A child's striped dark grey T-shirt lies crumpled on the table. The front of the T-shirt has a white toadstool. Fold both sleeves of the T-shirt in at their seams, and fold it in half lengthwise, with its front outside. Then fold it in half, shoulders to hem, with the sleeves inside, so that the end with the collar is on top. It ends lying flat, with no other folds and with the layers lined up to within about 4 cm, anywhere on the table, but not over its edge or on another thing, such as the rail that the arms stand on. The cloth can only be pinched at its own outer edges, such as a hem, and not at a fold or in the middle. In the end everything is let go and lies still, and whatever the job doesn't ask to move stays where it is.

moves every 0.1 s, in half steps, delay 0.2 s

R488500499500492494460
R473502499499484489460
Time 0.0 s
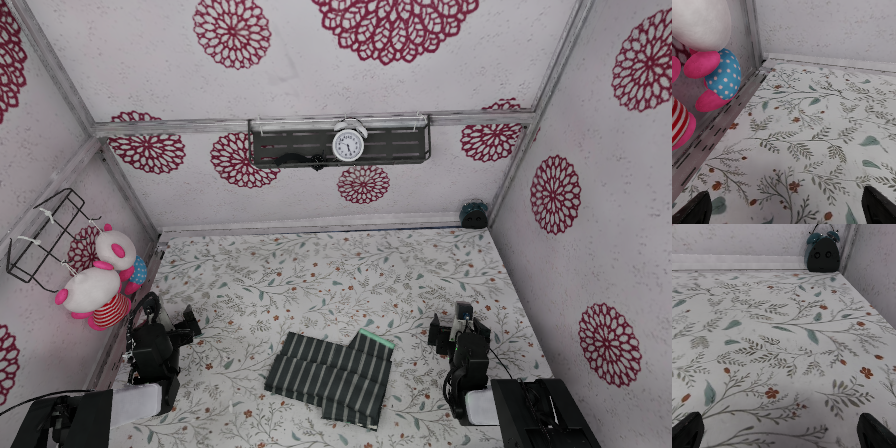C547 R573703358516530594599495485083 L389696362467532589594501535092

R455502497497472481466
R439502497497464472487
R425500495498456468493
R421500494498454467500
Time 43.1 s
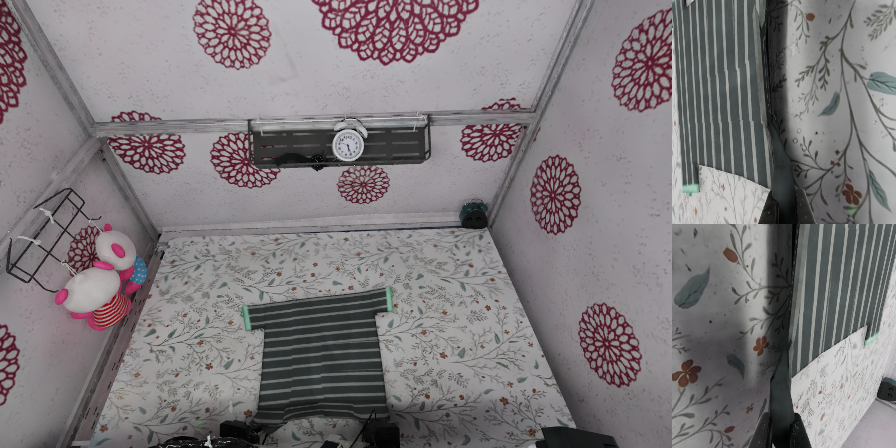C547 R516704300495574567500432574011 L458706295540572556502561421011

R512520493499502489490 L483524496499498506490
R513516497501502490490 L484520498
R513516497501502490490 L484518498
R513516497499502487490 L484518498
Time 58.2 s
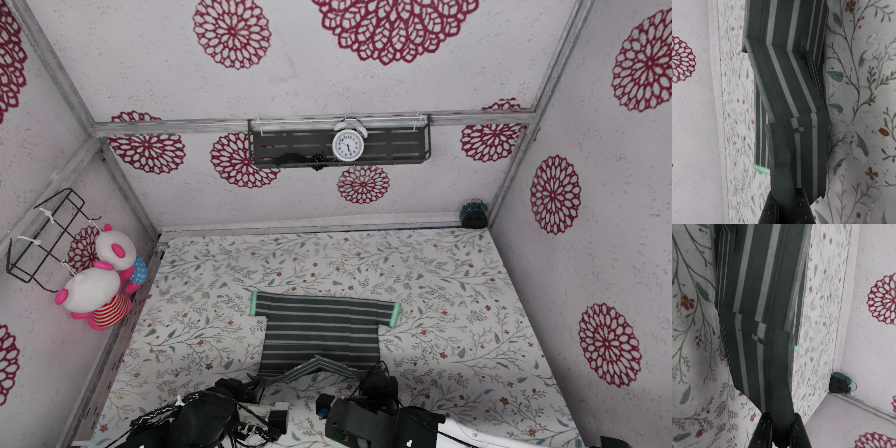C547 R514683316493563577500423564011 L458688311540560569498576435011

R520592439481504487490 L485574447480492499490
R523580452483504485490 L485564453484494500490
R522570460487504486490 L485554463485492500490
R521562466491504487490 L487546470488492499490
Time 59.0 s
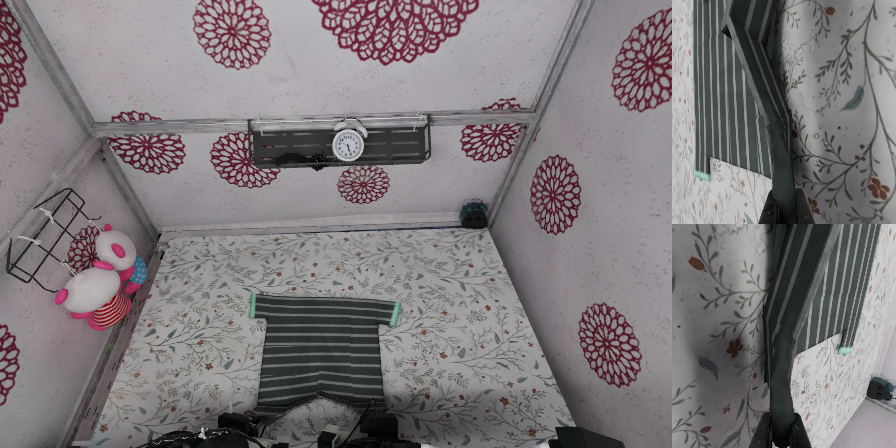C547 R515700303495572569500431572011 L457703298539570559500564424011

R516534486497502487490 L488526489495496503490
R518534486497500487490 L488526489
R520536487498500485490 L489526487497498503490
R520536487498500485490 L489528485
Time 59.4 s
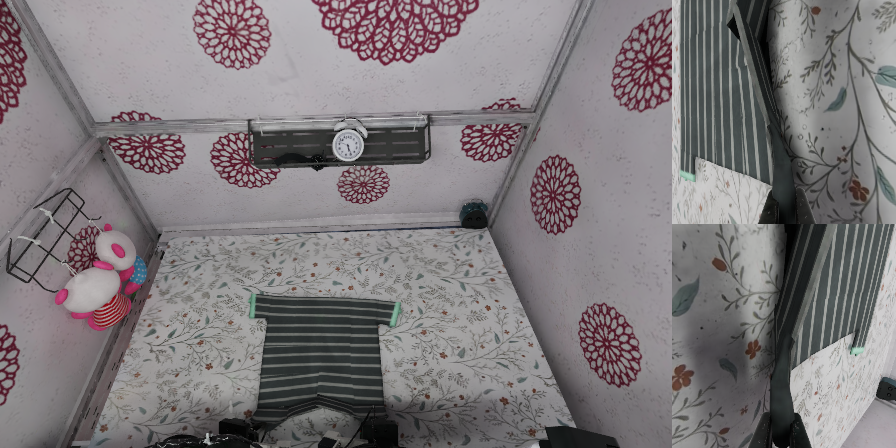C547 R515703301494573568502432573011 L457706296538572557502561421011

R520534487498500485490 L488526489497498503490
R519528490498500485490 L489520493
R520524495500500485490 L490514498
R521520497500500485490 L492510498
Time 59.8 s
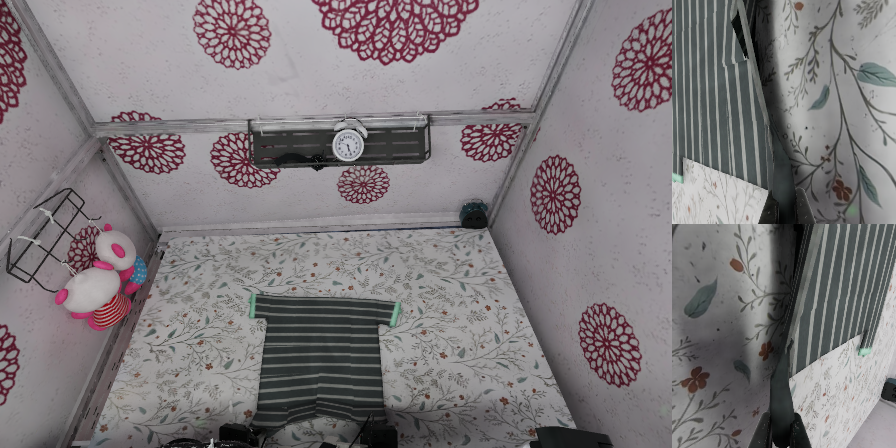C547 R514705299495574567502433574011 L457708295538574556502560420011

R521520497500500485490 L492510498
R521520497500498484490 L492510498
R521520497500498484490 L492510498
R519516499500498485490 L492508498
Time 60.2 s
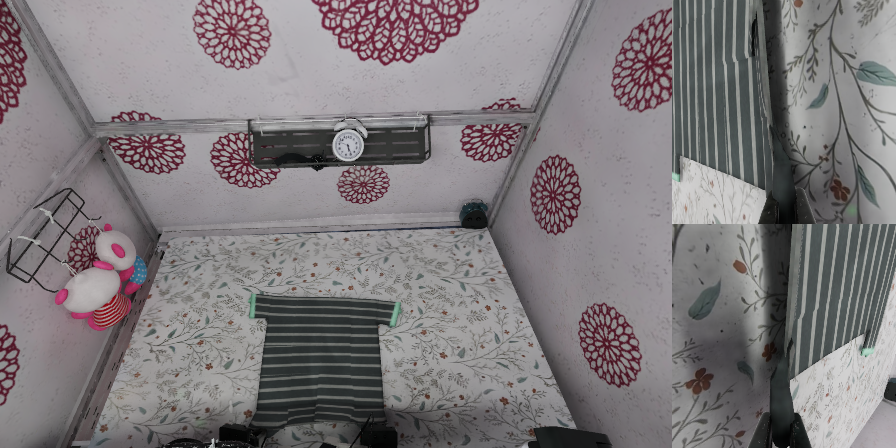C547 R515706299496574567502433574011 L456709295537574556502560420011

R515510500501500490490 L496502501
R510504501500500494490
R508502500
R506500500
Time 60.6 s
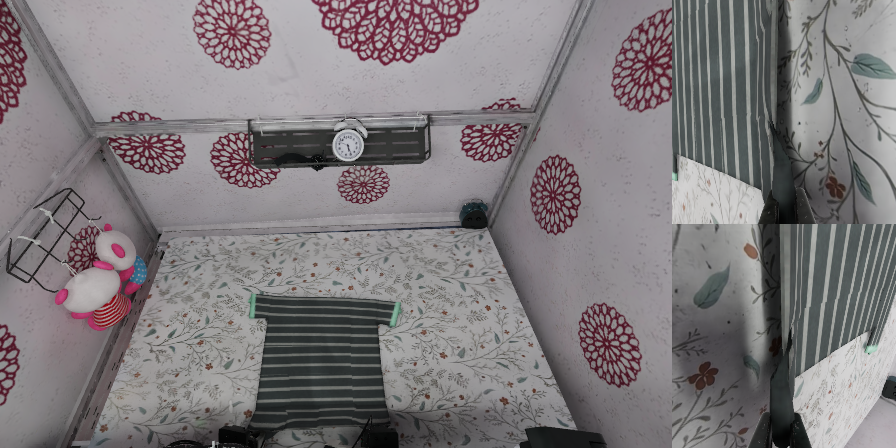C547 R516707299498574567499433574011 L456710294537574556501560420011

hold
hold
hold
hold
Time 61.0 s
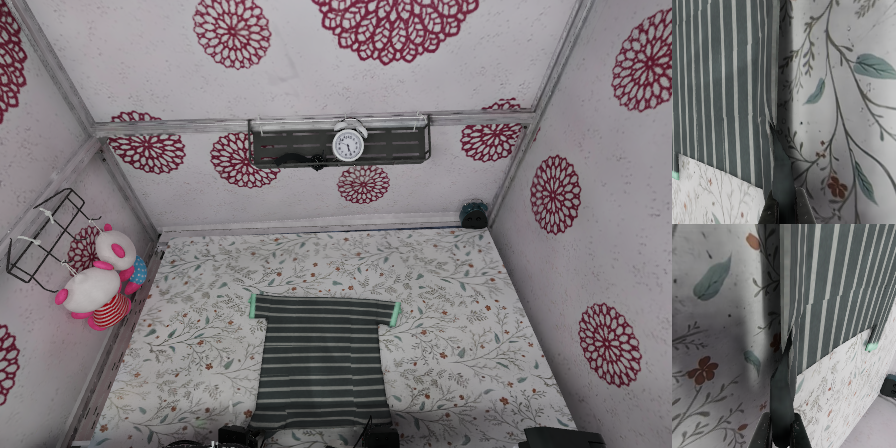C547 R517707299499574567498433574011 L456709295537574556501560420011

hold
R498474514500504500490 L499476512502496500490
R497448526500508500490 L499450527504492501490
R494406546500516502490 L501408546506484500490
R489372561499522504490 L505372561509480498490
R492358570500522502490 L504362567510478502490
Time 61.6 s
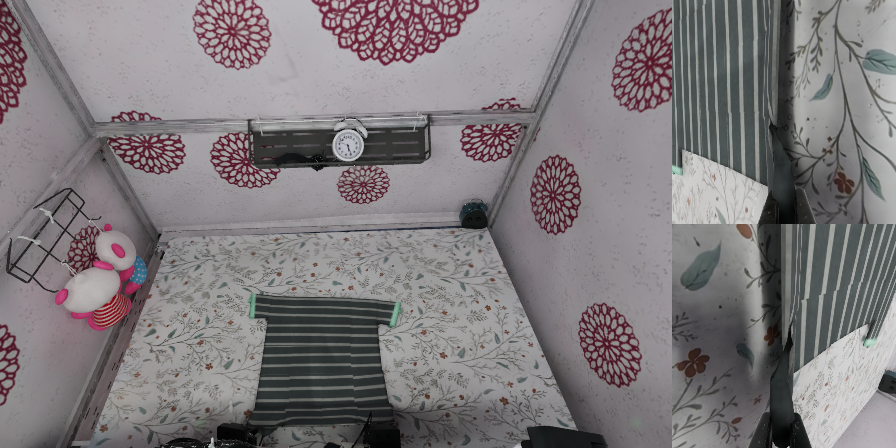C547 R518703302503575566500433575011 L455704298535573559505561421011

R501360570497520497490 L497368567509478506490
R505370571500518502490 L495378569508482502490
R502376573502514507490 L494382573510484494490
R499380576507512512490 L497378576512486485490
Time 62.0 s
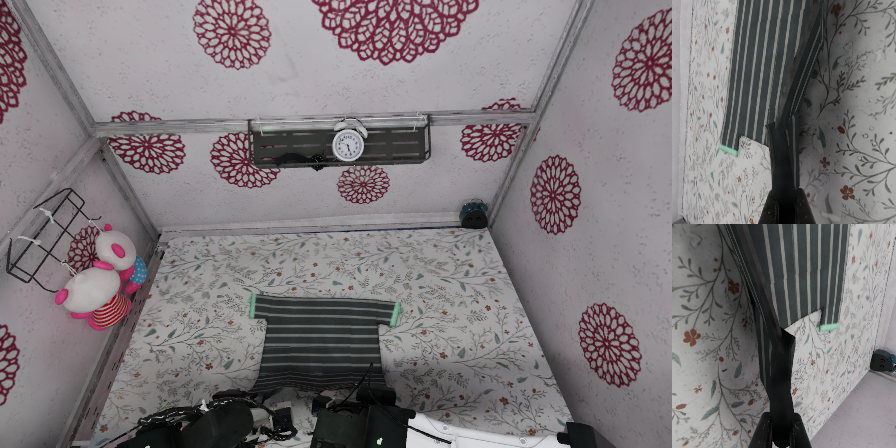C547 R515677315508575566518434573011 L457680312527568568520566427011

R492378580510510519490 L509378577512492478490
R487378585511510521490 L517378581512494476490
R484378589513510524490 L522374584513496472490
R484380595520502518490 L524370591524504479490
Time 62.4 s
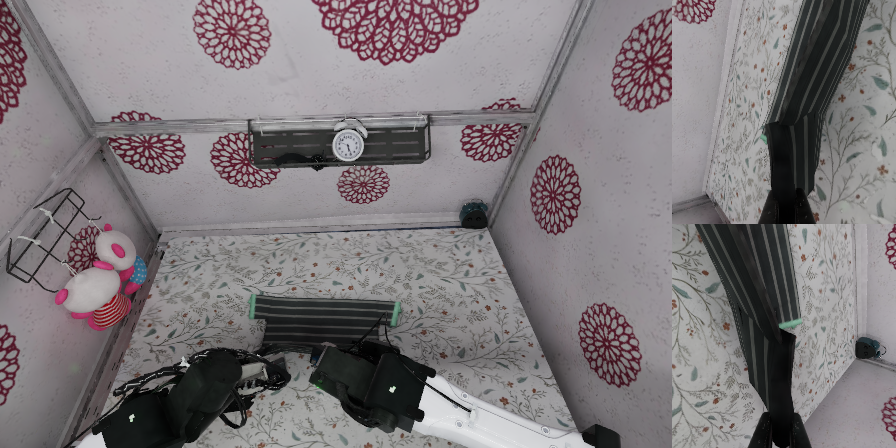C547 R515658328506572569531433567011 L455662325525561575534567434011

R485382599529496509490 L525368595533510486490
R485382606534490503490 L522368601538516495490
R482376613541486500490 L521364604543520501490
R481368621548486498490 L520358608547522504490
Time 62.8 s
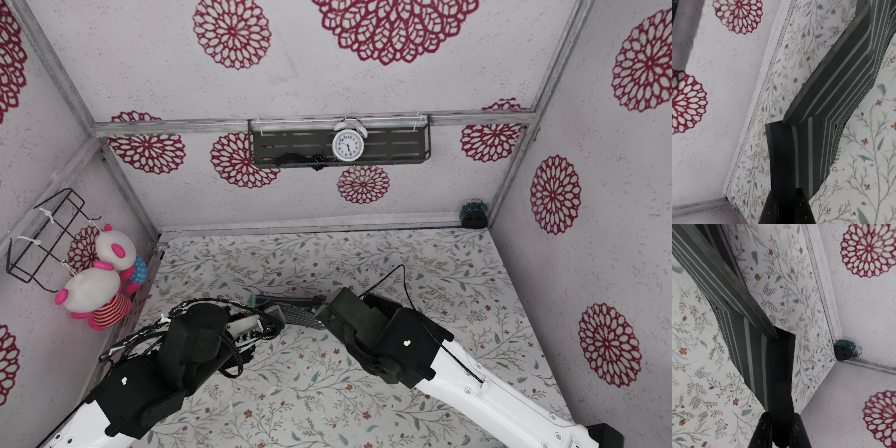C547 R515645340504567574534429562011 L455648338525553581538572442011

R483362624550484498490 L522356609550524505490
R483390591541488500490 L522388574539522502490
R483386593543488501490 L522390576541522502490
R481382598545486501490 L520384582542522505490
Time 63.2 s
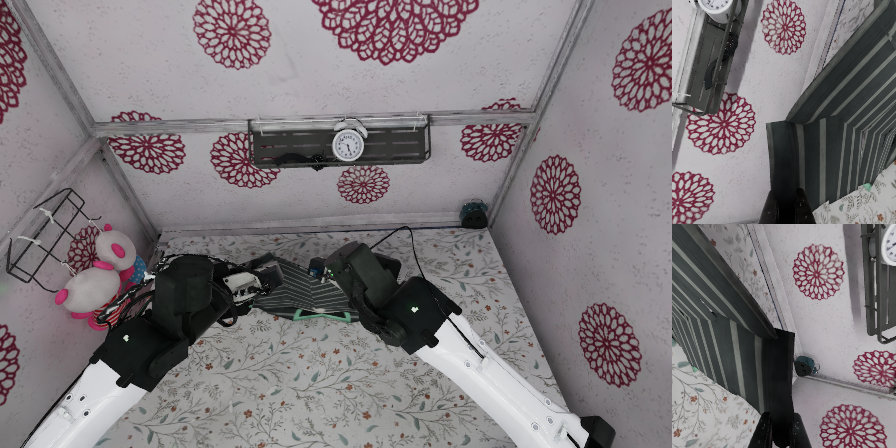C547 R515630356502553585528418550011 L455632355528539588533582453011

R481370625551486503490 L517372612549520502490
R487392600544490507490 L516398583541516500490
R484394601546490507490 L516404584543516501490
R482402595543490509490 L516412576541516500490
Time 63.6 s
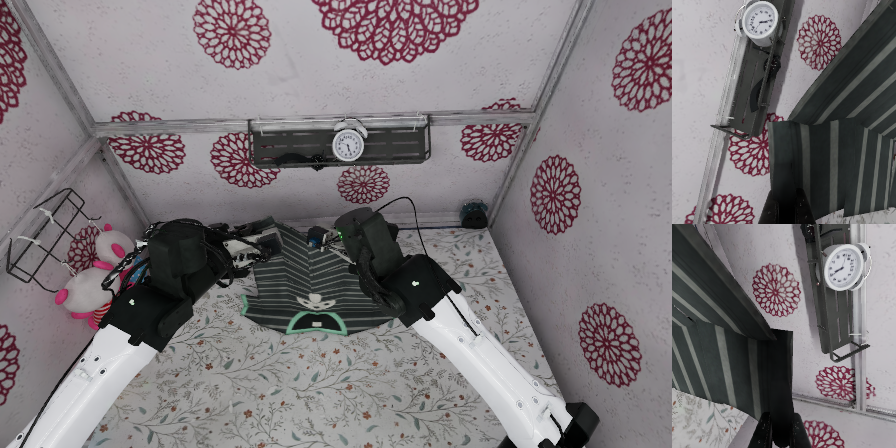C547 R514620371500540592522411539011 L455621371532526591527590465011

R482398603547490512490 L514406590544516499490
R490404603547492512490 L510416591542514498490
R491416576541492510490 L512430565535512499490
R489410574541492510490 L511428563536512497490
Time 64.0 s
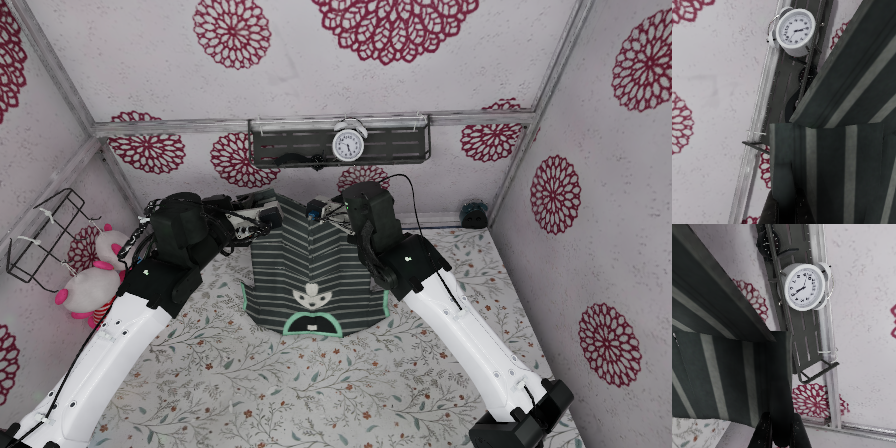C547 R512614385497528596521406528011 L456614385535514593525594476011

R490406578543492511490 L510426565538512497490
R494400589547492512490 L507418578540512498490
R500416572540494512490 L505432563533510498490
R498422572545496511490 L506442564533510498490
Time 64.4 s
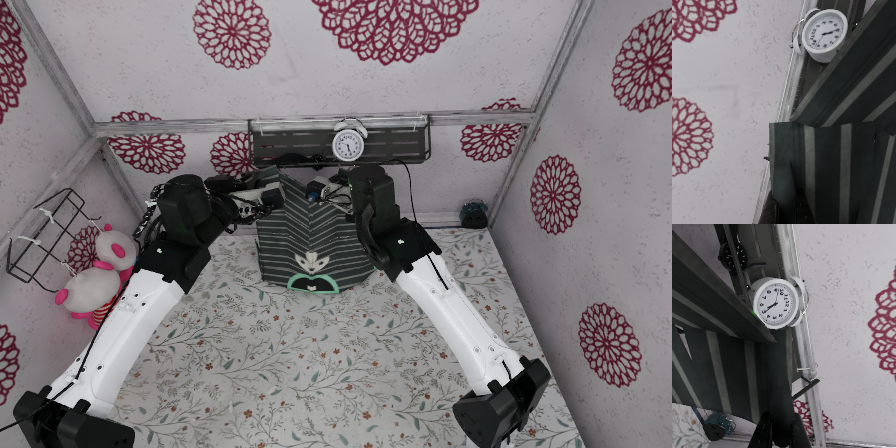C547 R511609395494518598521404519011 L456609395537504593525596485011

R497422569549496510490 L507446562535510499490
R499418562548496512490 L507446555535508499490
R502426556553498511490 L504456550533508500490
R505426547555500512490 L502462542529506499490
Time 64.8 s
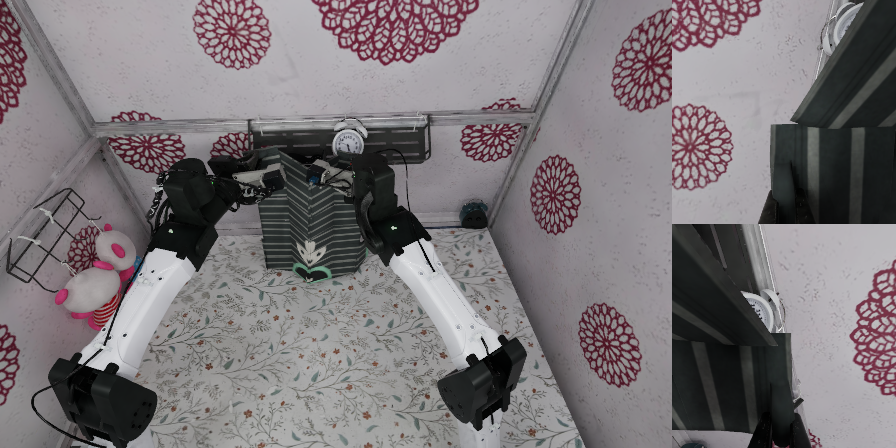C547 R510608407492507599522403509011 L456605406539494592525597496011

R507424539556500514490 L503460538530506497490
R508436527545500511490 L502464523525506498490
R508450525539502510490 L501470521521506499490
R509454521535502509490 L499472518521504499490
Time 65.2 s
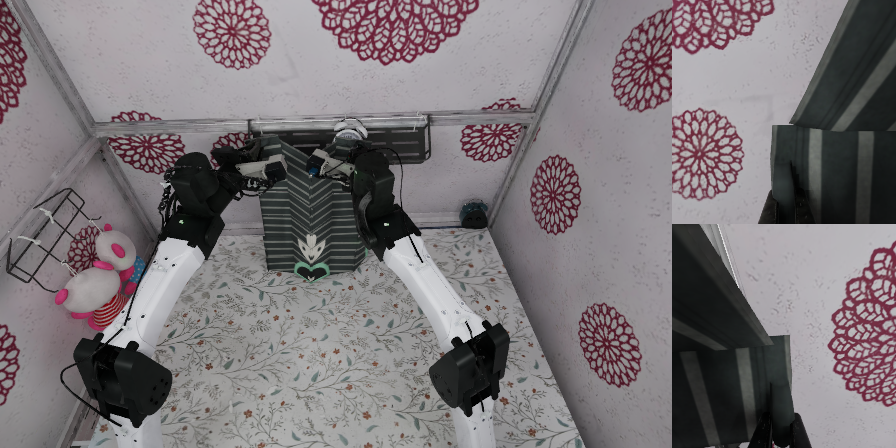C547 R509604414492490599524403492011 L457604413540486590526597504011

R509456521535502509490 L499470518521504499490
R511458521535502509490 L499476520519504499490
R513452516533502508490 L500480516516504500490
R514446512533502508490 L500480516516504500490
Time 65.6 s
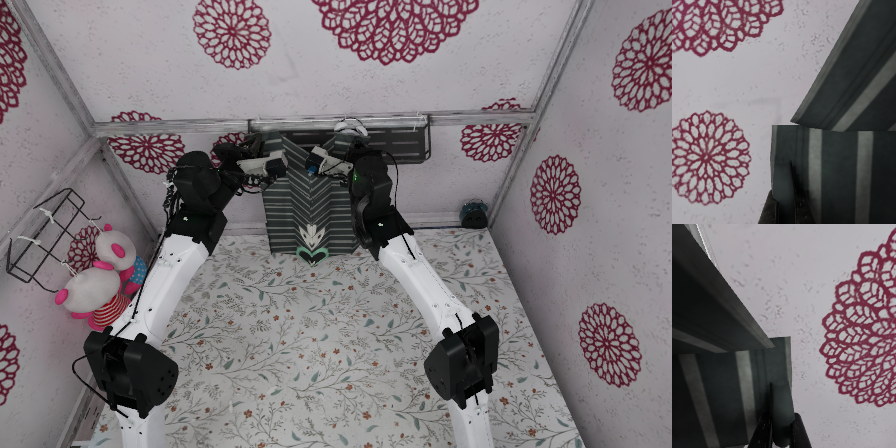C547 R509605417493483598525404486011 L457603415541482589526596508011

R515440508534502511490 L498480516516502500490
R516438502532500510490 L498478514516502500490
R517442498529500509490 L500482508515502500490
R517448496523500508490 L499484504510504501490
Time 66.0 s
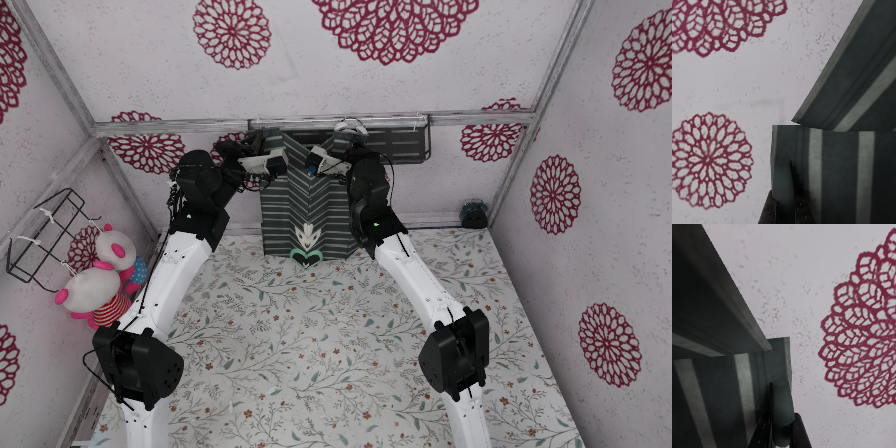C547 R508605420494477597526405480011 L457602418541479589526596511011

R516450494521500507490 L500484502510504501490
R514452493521500507490 L499484504510504501490
R514456495519500507490 L499486504508502500490
R514460495517502506490 L497490503508502500490
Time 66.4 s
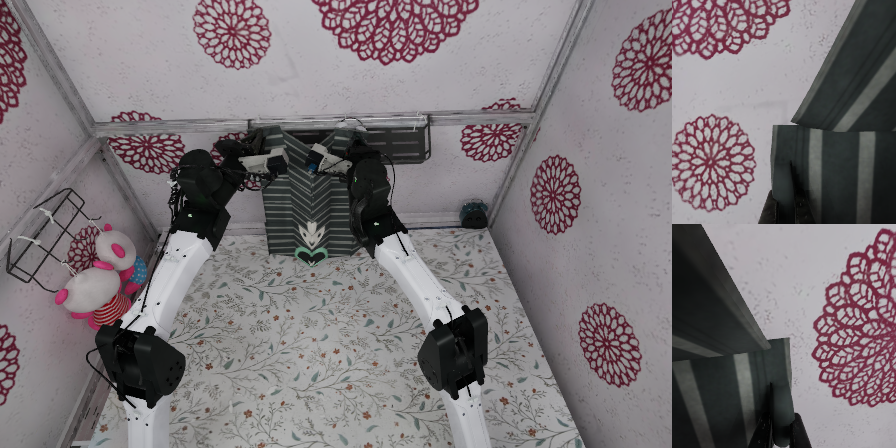C547 R509603420493475597526406477011 L457602418542477588526596512011

R510470494513502505490 L500496502
R505482495510500502490
R501492496
hold
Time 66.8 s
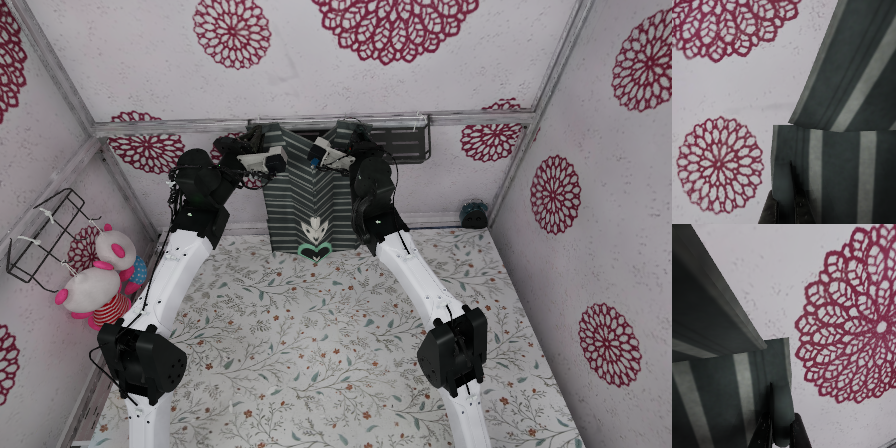C547 R510598419495467594529409470011 L457600418543474587527595516011

R500506502
R499510504
R499510504
R499510504
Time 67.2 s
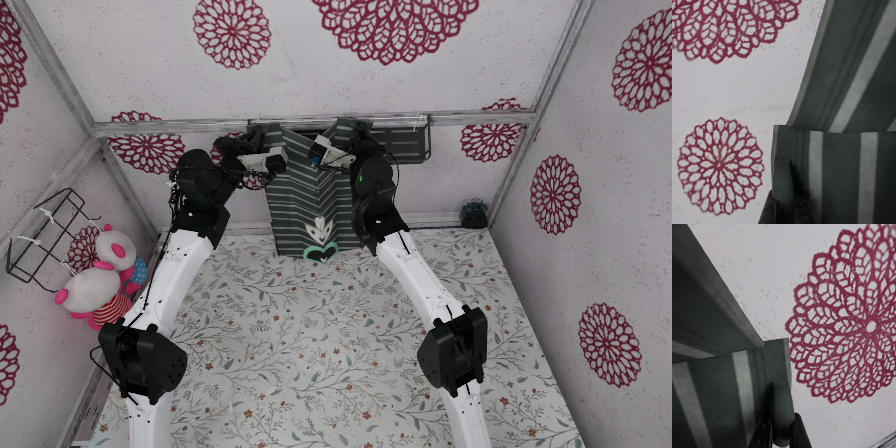C547 R510597419495465594529410468011 L457600418543474587526595516011

R499510504
R499510504
R499510504
R498508501
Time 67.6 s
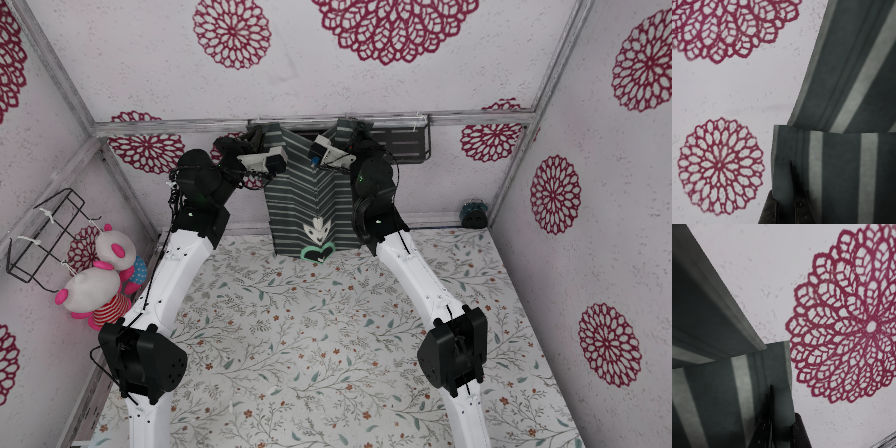C547 R510597419495466594529410469011 L457600418543474586526595516011

R500504502
hold
hold
hold
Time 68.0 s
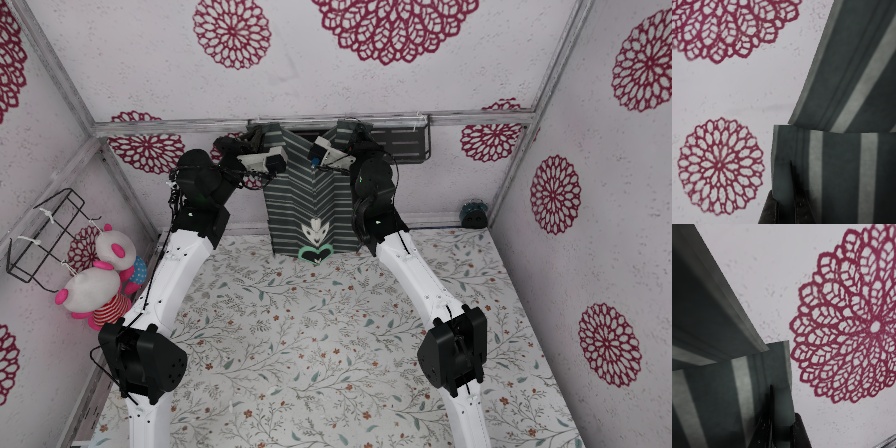C547 R510598419494466594529409469011 L457600418543474586526595516011

hold
hold
hold
hold
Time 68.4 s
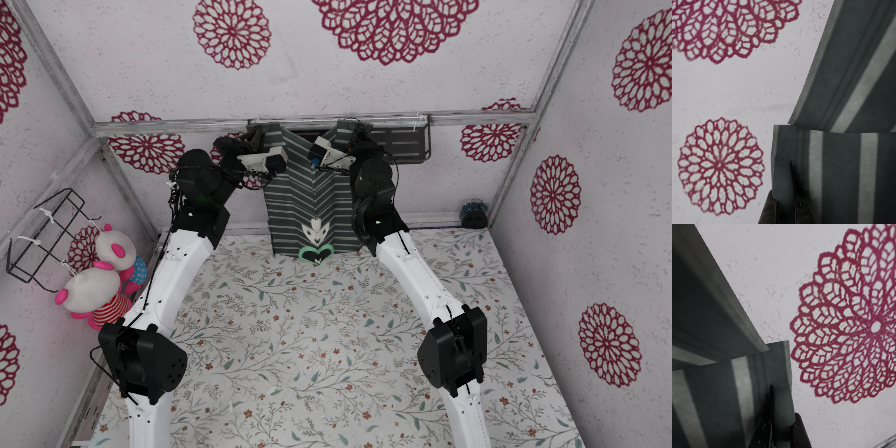C547 R510598419494467594528409470011 L457600418543474586526595516011

hold
hold
R500496498
R500496498
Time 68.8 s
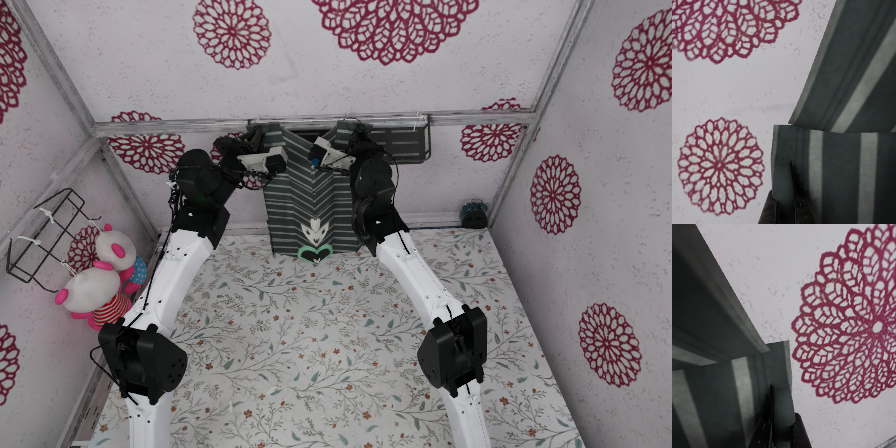C547 R510599419494467594528409470011 L457600418543474586526595516011

R500496498
R500496498
R500496498
R500496498
R500496498
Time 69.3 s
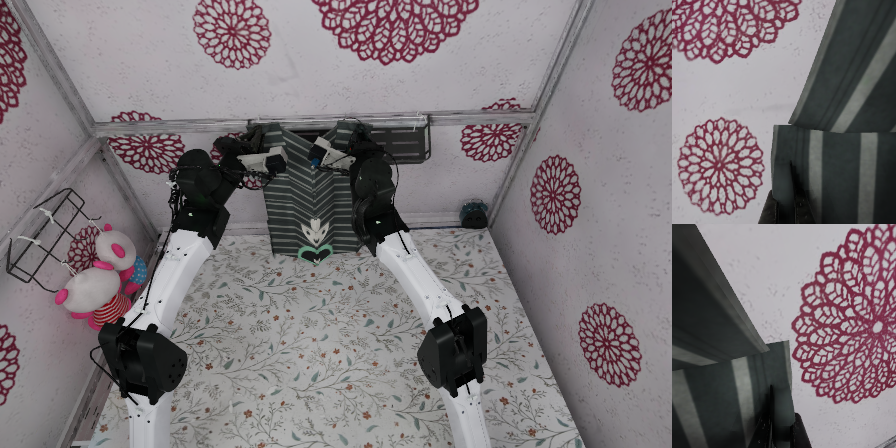C547 R510599419494467594528409470011 L457600418543474587526595516011

R500496498
R500496498
R500496498
R500496498
R501512482492498500490 L501514482494502500490
R501526463484496498490 L501530465489502501490
R503542441474494497490 L500546442485504502490
R507526417473492499490 L499522415490506499490
R508500413481492503490 L497482408501506496490
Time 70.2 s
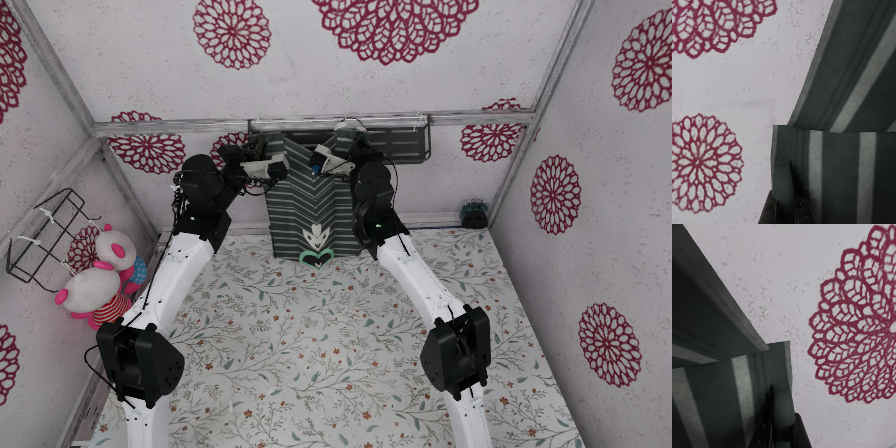C547 R511609419493478597525405480011 L457613418543486589524597504011

R500500409480490505490 L498468402503506495490
R496520412474488504490 L504480404501508494490
R495538424473490501490 L508500413497508495490
R495548424471490499490 L509514416495508497490
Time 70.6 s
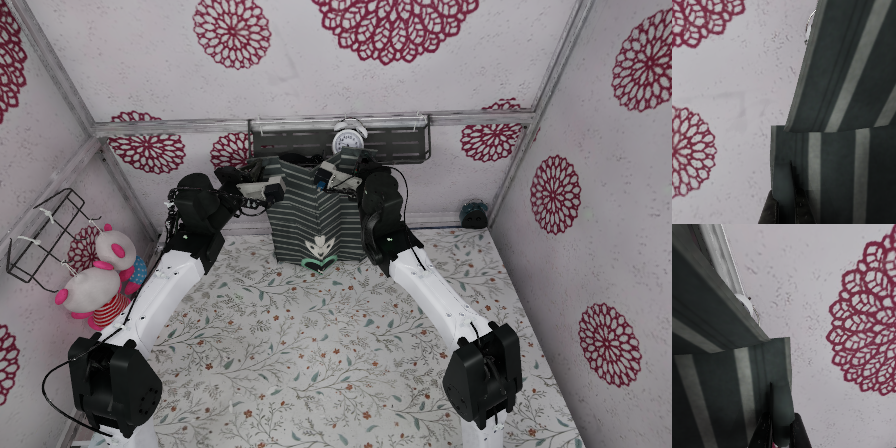C547 R513611406489491599525403494011 L455618405544492589523597497011

R493552422473490499490 L509520416493508496490
R494552418473490499490 L507522415493508496490
R495550414477492500490 L506518411495508497490
R496548412481492501490 L507518409495508497490
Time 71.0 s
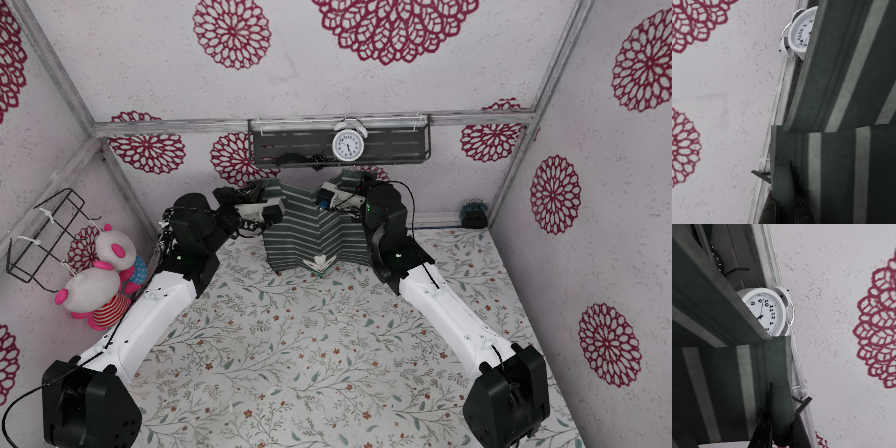C547 R513620396486505599523403508011 L456626395546500589522597488011

R498552411483494502490 L505524406495508497490
R499536432489496503490 L506508427497508495490
R501534432489496503490 L506510429497506495490
R504538429489498503490 L507518425495506495490
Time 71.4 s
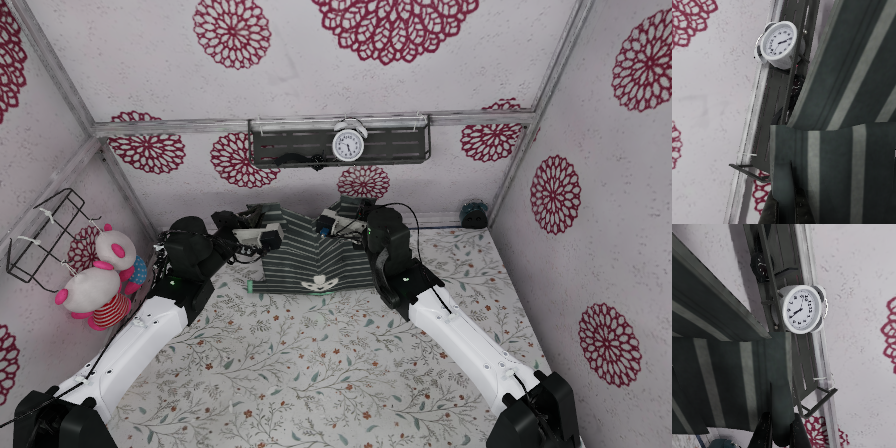C547 R512628386482514597521404517011 L456632384548506588521596482011

R505550417485498500490 L508538411491508496490
R505536433489500501490 L506522429495506495490
R507534434490500499490 L503520431495506497490
R509542432488502499490 L502528428492504500490
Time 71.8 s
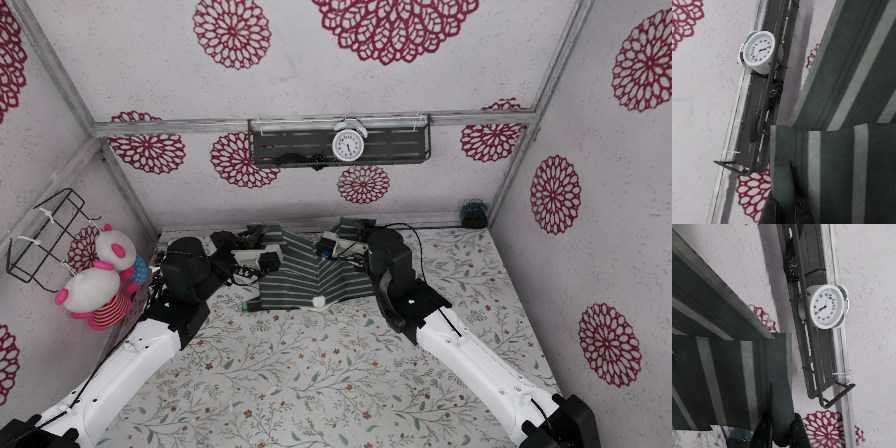C547 R511634376480520596520405524011 L457638374550510586521595477011

R509558418484502496490 L503546414487504501490
R509544434488502497490 L503534431489504501490
R512544435489504495490 L501536432489502503490
R515548434487508493490 L497542431488500505490
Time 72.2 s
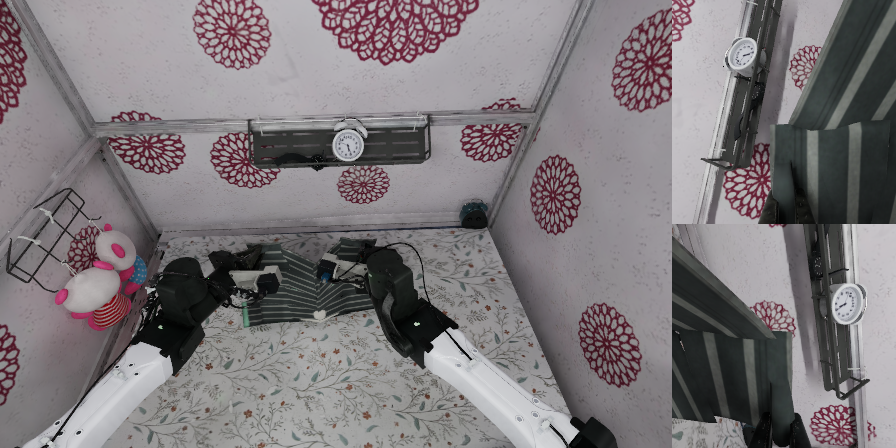C547 R511640367479525594518406529011 L457644365551515585519594472011

R514560419485508488490 L499556415483498508490
R514548436488506491490 L499544432488500507490
R520548437488508489490 L496542435488498507490
R523554434486510488490 L494552433487498509490
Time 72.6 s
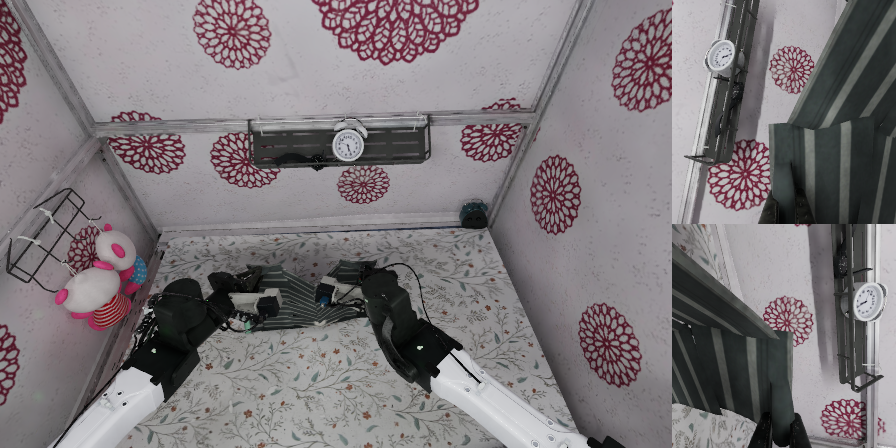C547 R511646357480531593514407534011 L457649355550521584516593467011

R520566421483508485490 L494568420482498512490
R520552437486508488490 L496552435485500509490
R526556439486510488490 L493552438485498509490
R526560437487510486490 L492560436485496511490
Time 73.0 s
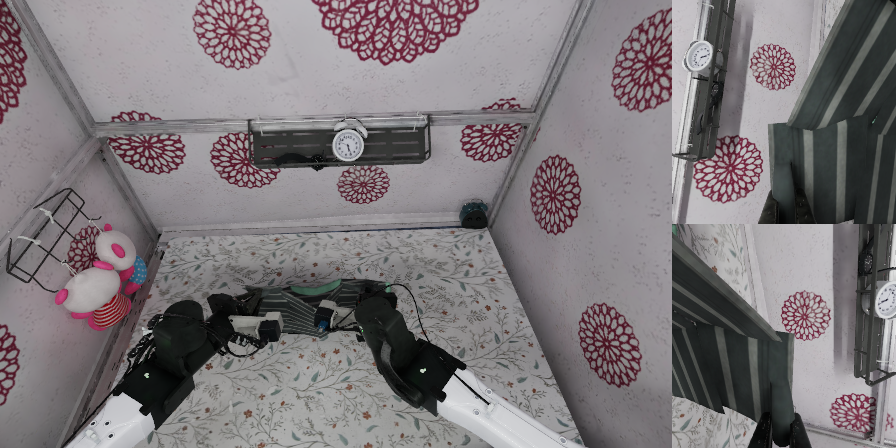C547 R511653348483538591509409540011 L457656345547529583511592461011

R524572422484508483490 L493574422482496512490
R525556440487508486490 L493558438485498509490
R529558443486510488490 L490558444484496506490
R531564442484512490490 L490566442480494505490
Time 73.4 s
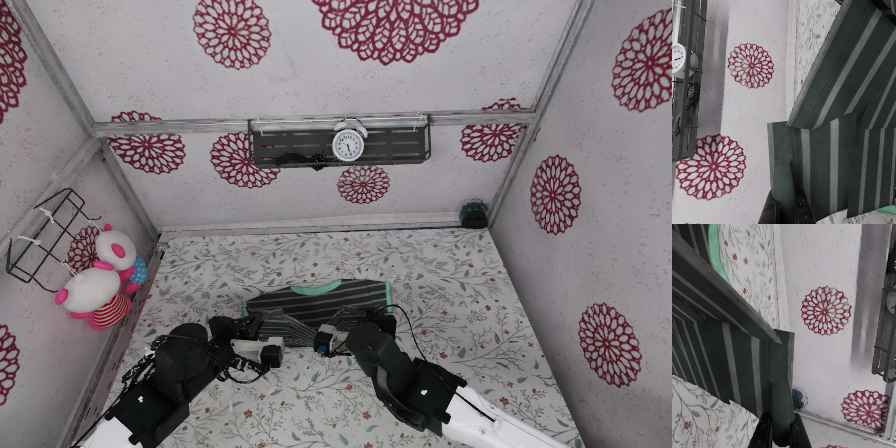C547 R511660339485545588504411546011 L458663335546537581506590456011

R527576428482510489490 L489580429476494504490
R527562443486508490490 L492564442481496503490
R532564446484510490490 L487566447481494503490
R533566444484512490490 L487572447479494503490
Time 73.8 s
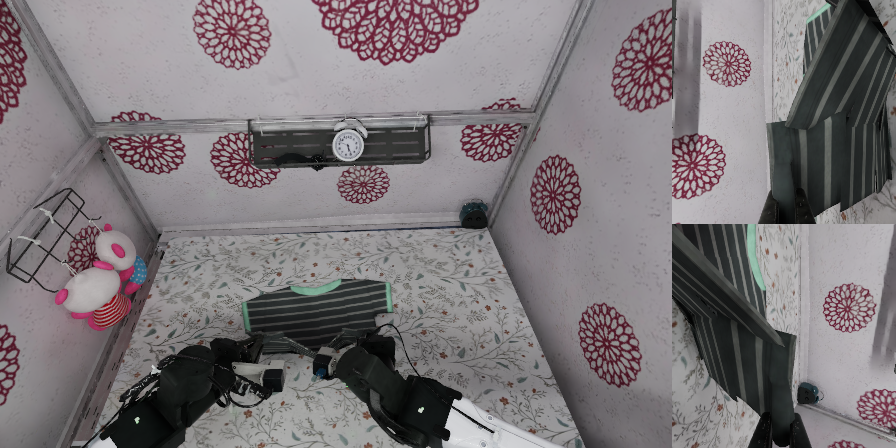C547 R511669331488552584502415553011 L458671327544545578503586449011

R529576433482510489490 L490584435476496504490
R530564448486508488490 L491568448481496503490
R534570449485510486490 L488568449481494503490
R534572447483510485490 L487570445481492503490
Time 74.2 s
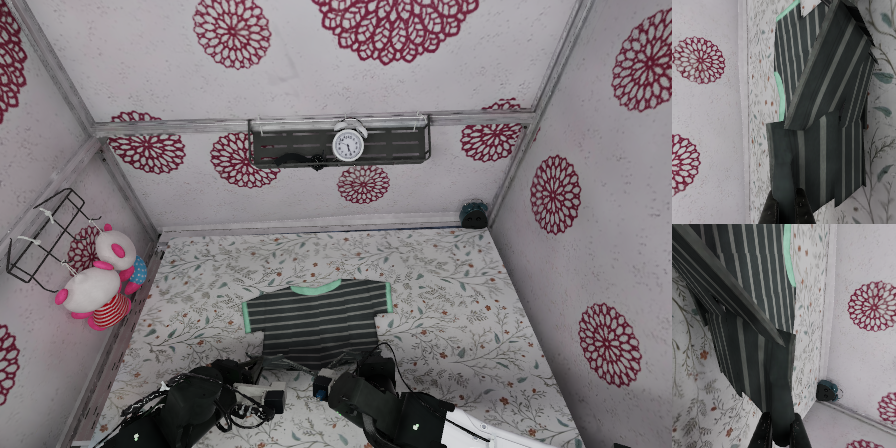C547 R512677322490560579501420560011 L457680318542553574501581441011

R531584436482508483490 L488582435476494504490
R533568451486508484490 L486566451481494503490
R533568451487508486490 L483568454481490501490
R532572448488508491490 L486574451481492501490
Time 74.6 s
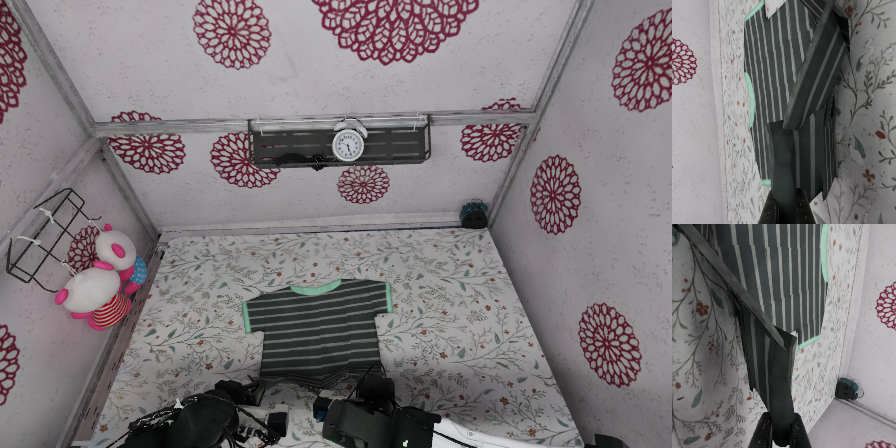C547 R513686314494566575499425566011 L457689310540561569499575434011

R529582441486506488490 L488582443479494501490
R531570452488506489490 L485568455481492501490
R528558462492506492490 L484558465484490498490
R529548468493506494490 L487550470486492497490
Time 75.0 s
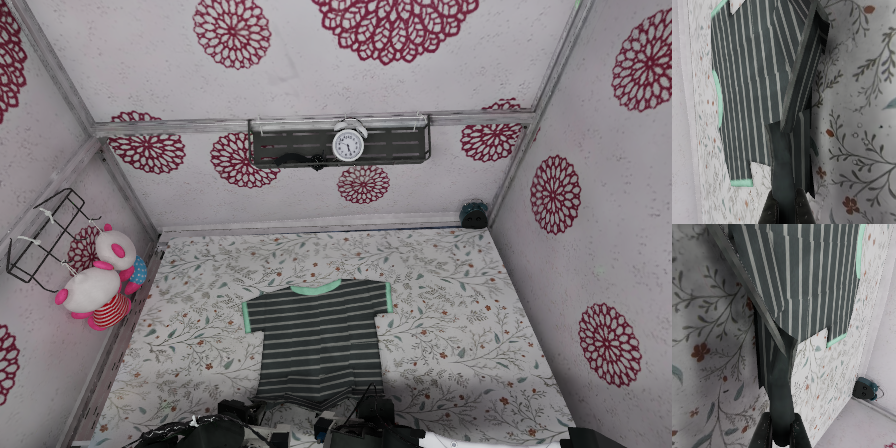C547 R513696307496571571499429571011 L457698302539567564498570428011

R529548468494504492490 L487554470486494498490
R526544471496502493490 L487548472488494499490
R524538477498502493490 L487542478490496499490
R523530483498502493490 L488536482492496500490
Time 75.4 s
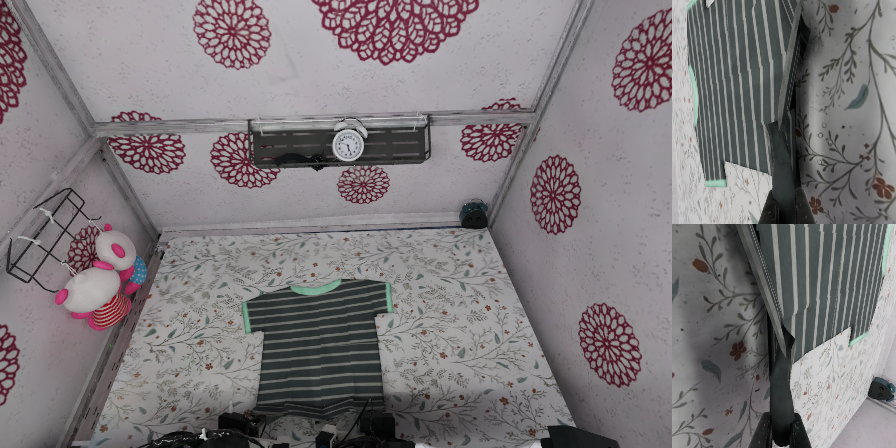C547 R514701303496573568499432573011 L457703298539569561500566425011

R522526487498502491490 L487534486493496502490
R524524487500502492490 L489530485494498500490
R524526486500500492490 L489532485494498500490
R524526486500500492490 L489534485494498500490
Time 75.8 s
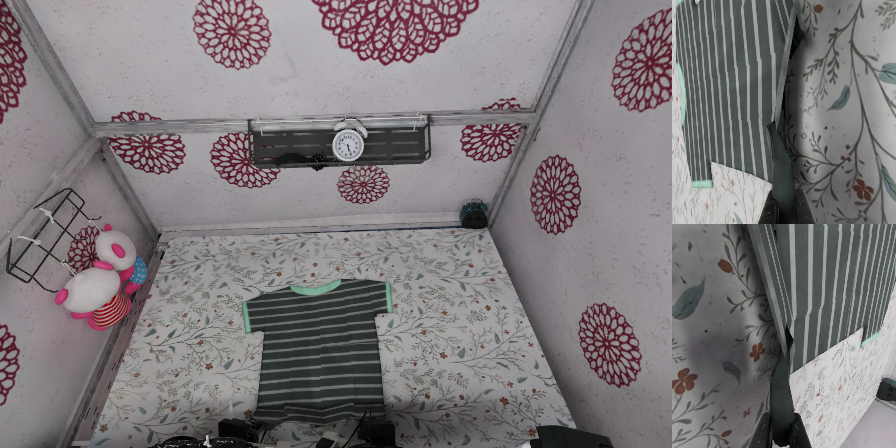C547 R514704301496574567500433574011 L457705297539570560501564423011

R526524488501500490490 L489532485493498502490
R525520492501500490490 L490524489
R526516494501500490490 L491520494
R526512496501500490490 L491518496
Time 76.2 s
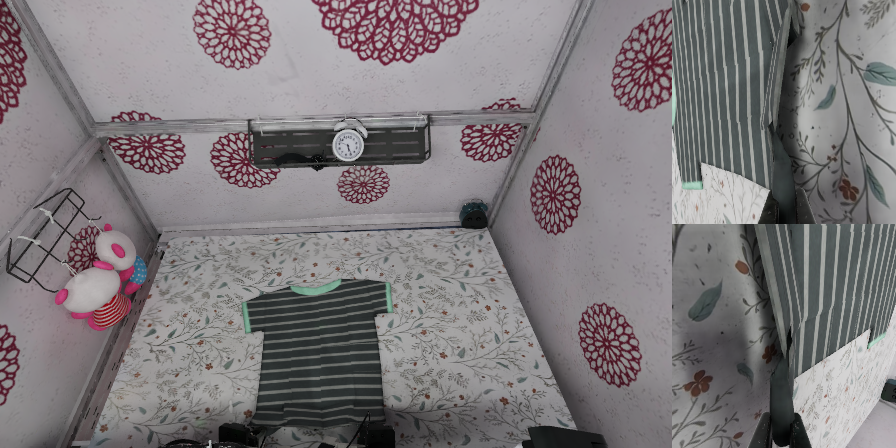C547 R514706300496574567501433574011 L457707295538572558501562422011

R526512496501500490490 L491518496
R525512498502500490490 L491516496
R525510498502500490490 L491516496
R523508498502500490490 L493512496
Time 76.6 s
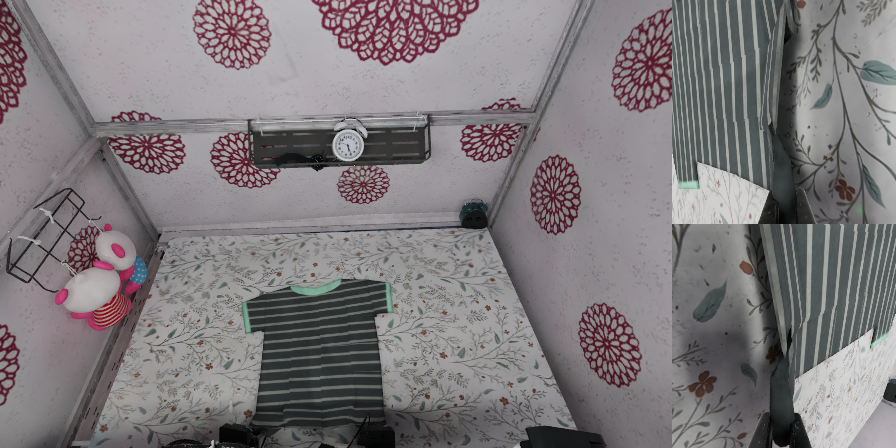C547 R515707299497575566501434575011 L456708295537573557501562421011

R516502500502500492490 L497504497
R512500501501500494490
R510500502
R505500503
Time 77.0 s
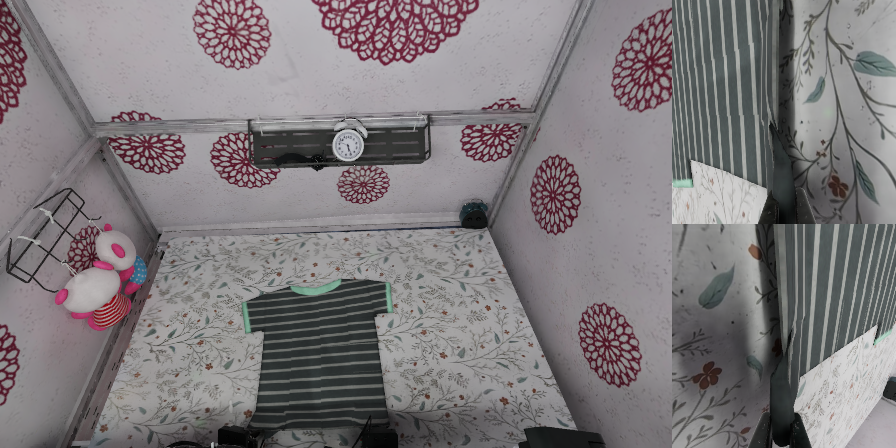C547 R516707299498575566499434575011 L456709295537573557501561421011

R503498503
hold
hold
hold
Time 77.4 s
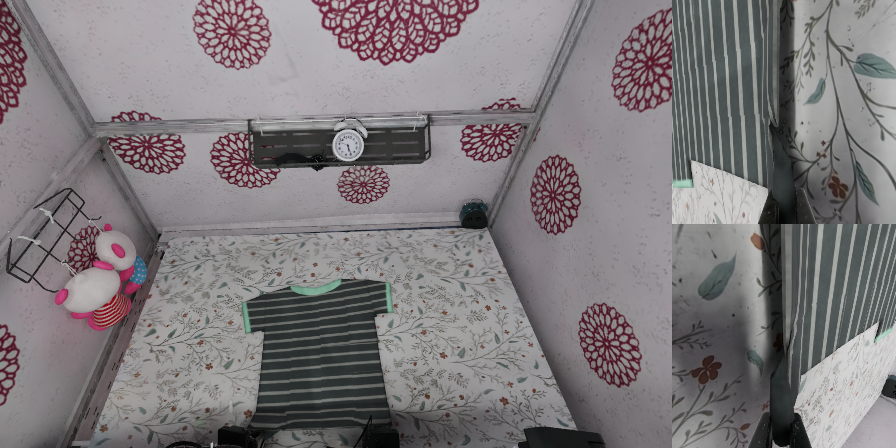C547 R517707299499575567498433575011 L456709295537573557501561421011

hold
R500496500502500500530 L499500498500500500530
R499494498502500500530 L497498497500500500530
R500472477500500500523 L491492502498492500523
R498450458 L481486510494484499500
R495430447 L478482513490480498500
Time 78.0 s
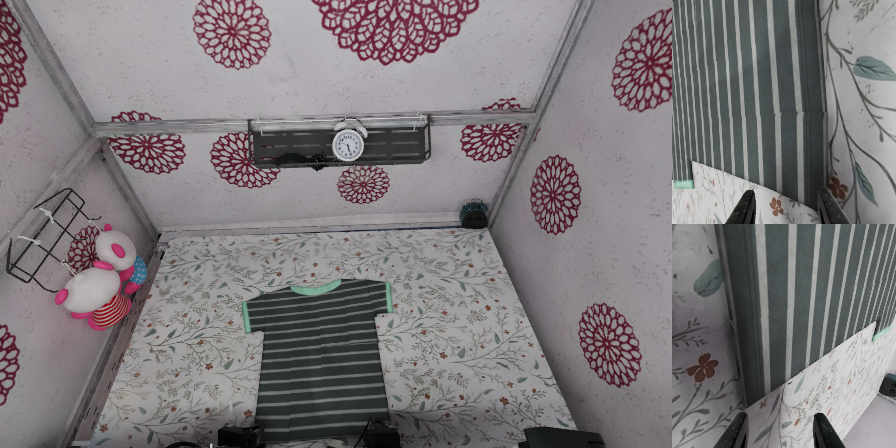C547 R518707298500574567497433574040 L456709294538572557502561421039

R504446491495520513500 L479476532487470495500
R519472538489536518500 L484476547482462491500
R531496574487546519500 L488482555478458488500
R521506578484544521500 L491488553476460488500
